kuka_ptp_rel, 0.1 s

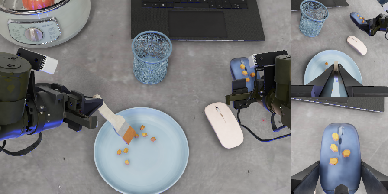R joints 5 93 49 0 -4 -4, 423 -254 65, 69 13 -72, 18 -98 0, 56. L joints -29 73 54 -17 21 -14, 305 65 194, 47 -67 -57, -54 -73 42, 4. Camera 5 3 727, 51 -4 -86, -1 -100 3

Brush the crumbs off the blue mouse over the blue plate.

R: PTP_REL {A1 1.21, A2 -1.62, A3 -1.71, A4 -0.10, A5 -1.01, A6 -1.10}
R: GRIP(44.1)
L: GRIP(0.0)
